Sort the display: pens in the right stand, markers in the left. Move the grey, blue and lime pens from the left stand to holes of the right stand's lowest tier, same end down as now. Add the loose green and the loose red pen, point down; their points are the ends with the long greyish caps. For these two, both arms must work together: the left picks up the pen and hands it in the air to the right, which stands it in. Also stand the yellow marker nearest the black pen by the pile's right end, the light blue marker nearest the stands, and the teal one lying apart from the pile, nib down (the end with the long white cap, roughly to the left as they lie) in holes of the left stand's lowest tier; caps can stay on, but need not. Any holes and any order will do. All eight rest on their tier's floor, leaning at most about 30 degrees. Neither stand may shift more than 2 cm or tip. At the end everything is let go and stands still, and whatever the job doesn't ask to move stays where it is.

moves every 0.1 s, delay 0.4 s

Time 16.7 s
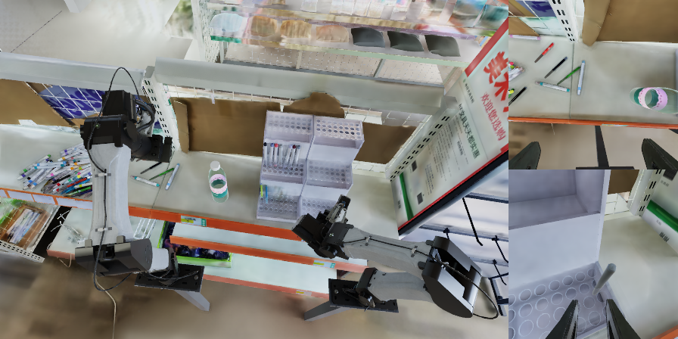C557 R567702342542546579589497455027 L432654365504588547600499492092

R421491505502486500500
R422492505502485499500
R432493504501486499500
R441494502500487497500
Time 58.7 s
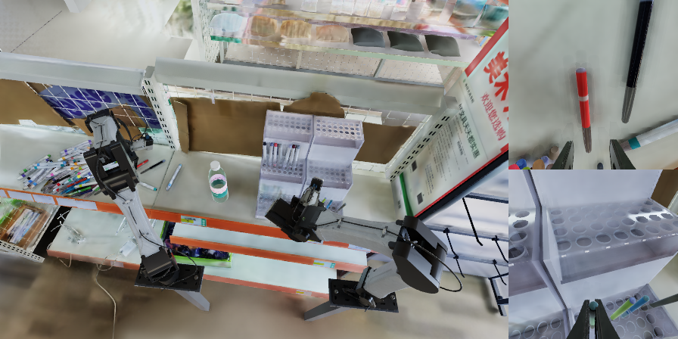C557 R550691353540538584591495459007 L383721395506600496564493424034

L500502499
hold
hold
R501508499 L502508500499499499500
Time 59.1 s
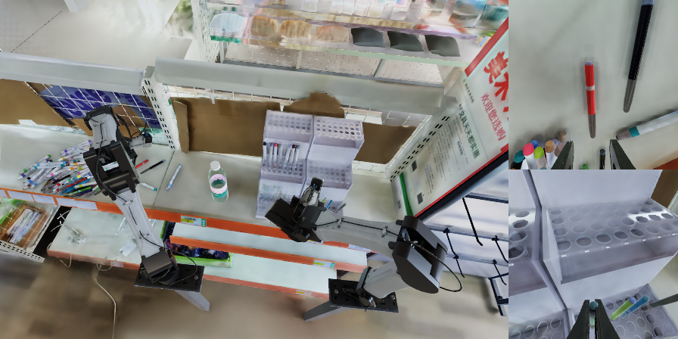C557 R550691353540538584591495459007 L383718396502600499565498424034

R503516498 L503515500499497499500
R503525498501500502500 L504523499498497499500
R502530498 L505527499498498499500
R500524499501500502500 L503522500
R498516500501500503500 L502517500499499499500
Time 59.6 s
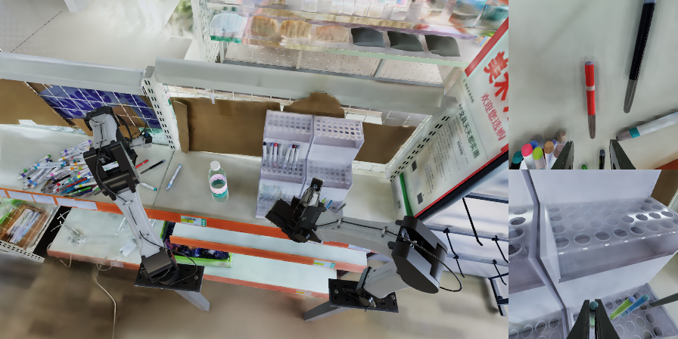C557 R550694352540538584591495459007 L382719396501600499566499425034

R497506501502500503522 L501513500499499499495
R498502501502500502522 L502512498498500498495
R498500501501500502512 L502509498498500498494
R498499501 L502509499
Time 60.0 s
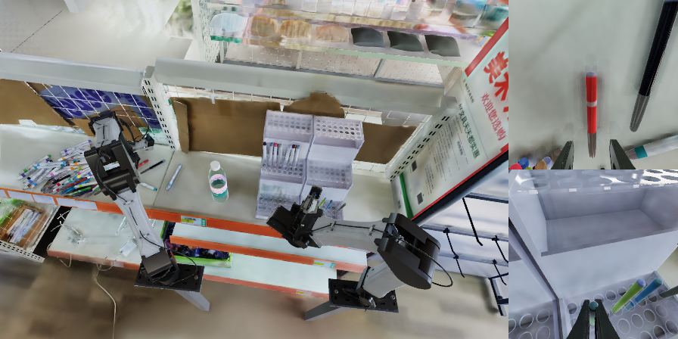C557 R551702352539538584591497459007 L383724396500600500567500426034

R498499501 L502509499
R498499501 L502509499
R498499500 L502509499
L502509499
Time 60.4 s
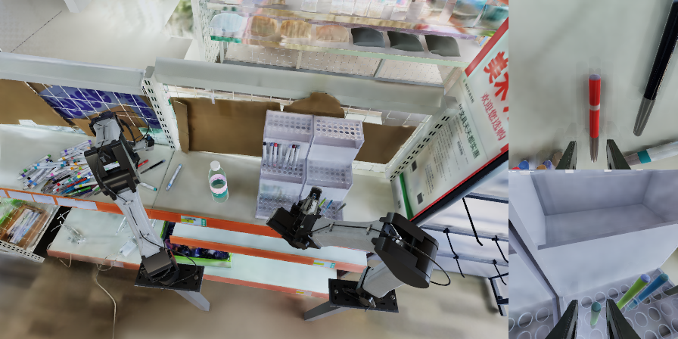C557 R551703352539538584591498459028 L383724396501600500568500426027

R496498497500499502500 L502508499498500499495
R494497494499497503500 L501507499499500499495
R492496490498495504500 L501503500499500499490
R490494487497493505500 L501501500500500500490
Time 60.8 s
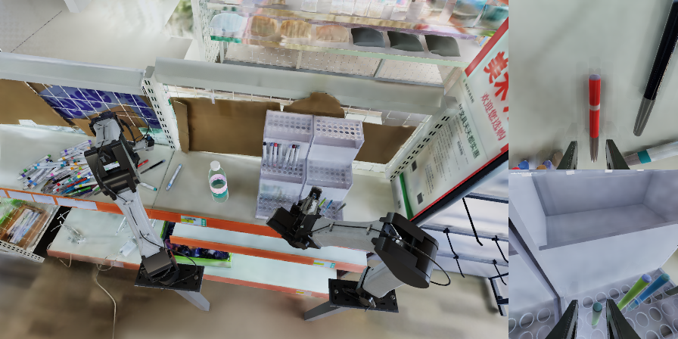C557 R551703352539537584591499459028 L383725396501600500568499426027

R493490485498495504500 L500500501500500500491
R496487484499497503500 L501500500500500500493
R496486486500499504500 L500500501500500500495
R494483489502500506500 L500500501500500500495
